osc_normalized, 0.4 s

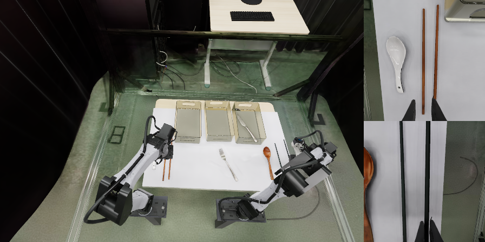R 237 -508 51, 31 -3 -95, 0 -100 3, 6. L 232 154 109, 27 0 -96, -1 -100 -1, 17. Camera -154 48 981, 56 2 -83, 4 -100 0

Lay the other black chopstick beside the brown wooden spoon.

[0.000, 0.003, -0.057, -0.006, -0.003, 0.005, 1.00, 0.000, 0.000, 0.000, 0.000, 0.000, 0.000, 0.63]
